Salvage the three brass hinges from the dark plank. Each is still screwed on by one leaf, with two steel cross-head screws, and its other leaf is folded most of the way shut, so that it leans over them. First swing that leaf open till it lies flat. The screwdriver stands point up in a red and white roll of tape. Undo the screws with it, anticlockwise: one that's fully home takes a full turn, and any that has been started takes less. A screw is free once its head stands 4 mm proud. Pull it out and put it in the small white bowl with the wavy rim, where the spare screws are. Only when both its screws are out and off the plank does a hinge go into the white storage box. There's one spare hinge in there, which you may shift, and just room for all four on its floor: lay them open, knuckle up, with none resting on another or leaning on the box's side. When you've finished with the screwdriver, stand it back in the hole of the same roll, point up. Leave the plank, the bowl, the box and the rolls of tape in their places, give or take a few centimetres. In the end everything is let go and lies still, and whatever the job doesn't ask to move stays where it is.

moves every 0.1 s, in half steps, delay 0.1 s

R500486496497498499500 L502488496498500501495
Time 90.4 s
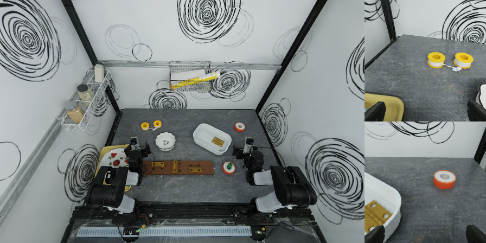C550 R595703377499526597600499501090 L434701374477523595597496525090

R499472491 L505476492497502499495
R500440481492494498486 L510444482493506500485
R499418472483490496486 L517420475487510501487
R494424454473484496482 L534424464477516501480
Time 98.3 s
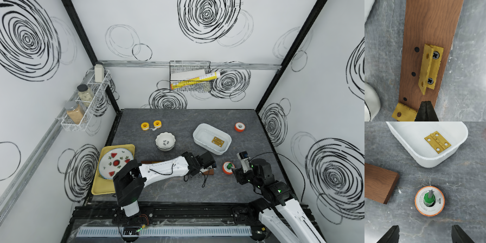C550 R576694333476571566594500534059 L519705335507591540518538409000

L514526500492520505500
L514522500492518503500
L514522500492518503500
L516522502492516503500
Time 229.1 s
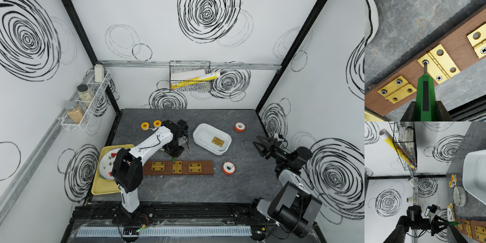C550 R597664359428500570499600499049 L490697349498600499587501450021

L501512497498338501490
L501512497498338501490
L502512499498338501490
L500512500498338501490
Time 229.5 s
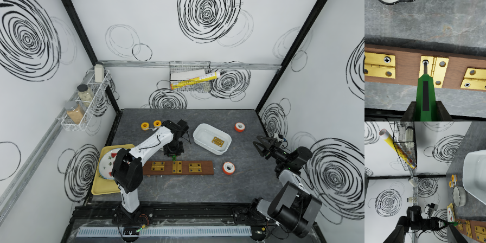C550 R597664359428500570499600499049 L490697349499600498597502525021

L501512502499338503490
L502512503499338503490
L500512504499338503490
L499512503499384503490
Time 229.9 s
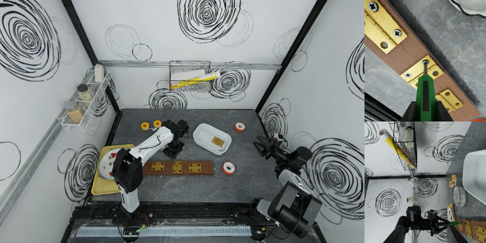C550 R597664359428500570499600499049 L490697348501600497552502585021

L499512503499428503490
L499512503499464503490
L499512503499482503490
L499512503498490504490
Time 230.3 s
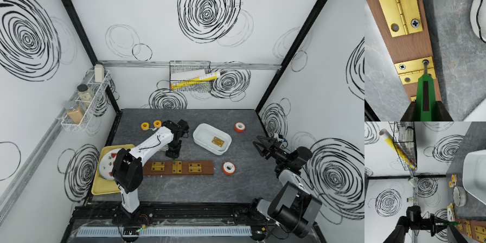C550 R597664359428500570499600499049 L491697348501600498517502599021

L499512503498494504490
L499512503
L498512501
L498512501
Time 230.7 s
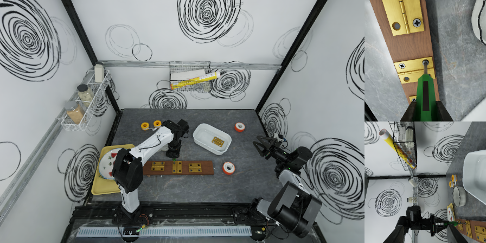C550 R597664359428500570499600499049 L491697348501600498513502599021

L498484501
L498456501
L498458501
L496462498
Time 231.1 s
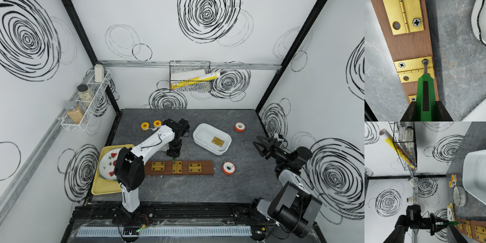C550 R597664359428500570499600499049 L491696349501600497513503599021

L491474489501546502490
L490482488499590503490
L491482489501626502490
L492482491503646501490
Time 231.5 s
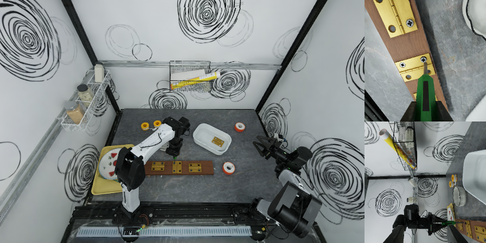C550 R597664359428500570499600499049 L491694349500600496534503594021

L490482492503654501490
L489482490503660501490
L489482490503662501490
L486482490503664501490
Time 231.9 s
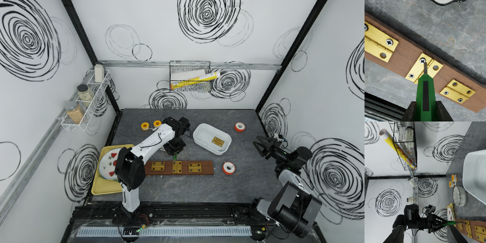C550 R597664359428500570499600499049 L491694350499600496587503550021

L486482490503664501490
L486482493502664499490
L487480494503664498490
L488480496503664498490
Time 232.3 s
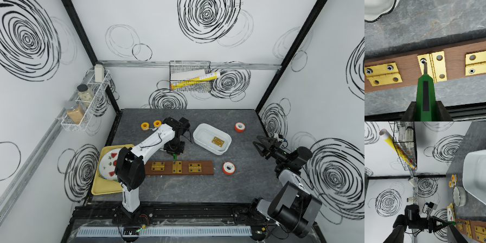C550 R597664359428500570499600499049 L491694350497600496597502475021

L488480496503664498490
L489480498503664498490
L487480499505664497490
L488480500505662497490
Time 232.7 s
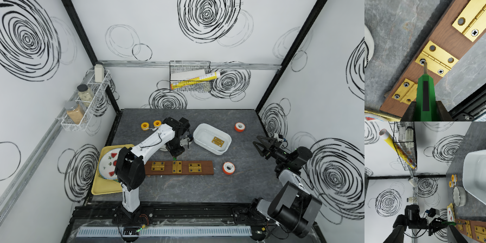C550 R597664359428500570499600499049 L492694349497600497551499414021

L489480502505662497490
L491480504504662495490
L493480481504624495490
L493480464505584497490
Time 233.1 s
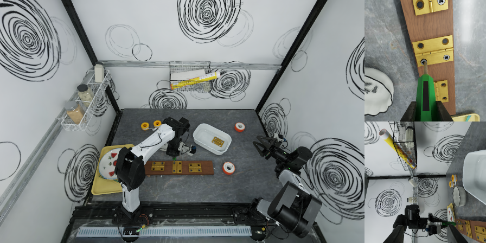C550 R597664359428500570499600499049 L492695349497600498479498402021

L493480459505548497490
L498472461508530495490
L502468466509520492490
L501472468507514493490
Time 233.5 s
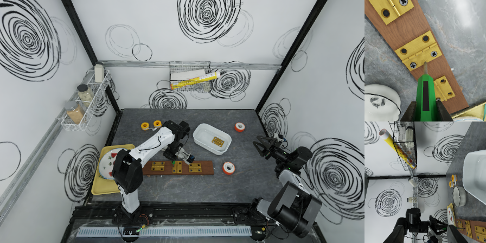C550 R597664359428500570499600499049 L491695343496600497454496411021

L500474471507512493490
L501476476507510493490
L500476481507508493490
L497480488511506491490
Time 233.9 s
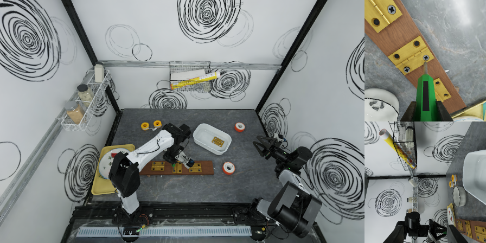C550 R597664359428500570499600499049 L491695339496600497450496413021

L496486491513504487490
L494490490516504485490
L497486495516504485490
L503480501515504486490
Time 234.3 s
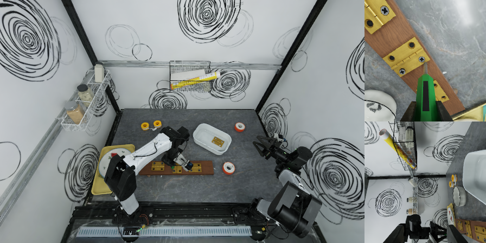C550 R597664359428500570499600499049 L490696337498600499450498414021

L506478506512504490490
L505480504511504491490
L503480501509504492490
L502480499507504493490
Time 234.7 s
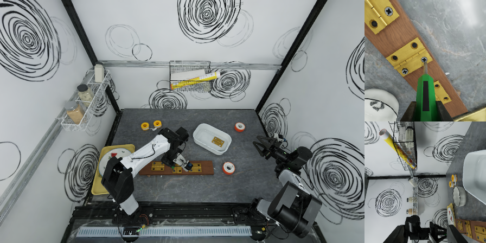C550 R597664359428500570499600499049 L490696337500600502449502414021

L501478497507504493490
L501478497507504493490
L501478497507504493490
L501478497507504493490
L501478497507504493490
L501478497507504493490
L501480497506502494490
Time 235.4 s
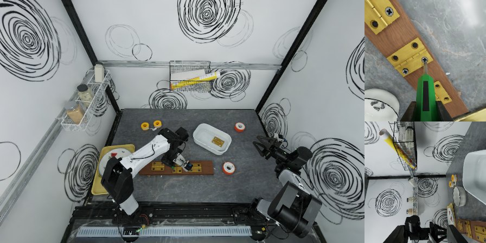C550 R597664359428500570499600499049 L490696337501600503449503414021

L502488499
hold
hold
hold
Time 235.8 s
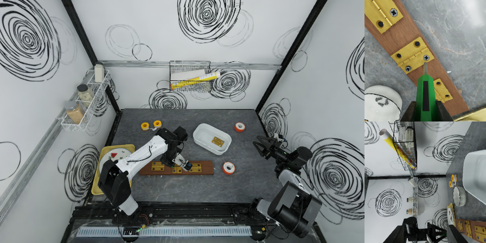C550 R597664359428500570499600499049 L490694337503600506449506414021

L504506500498502501490
L504512500495504503490
L507518500493504504490
L506520501493504504490
L506518501493502504490
L506512501
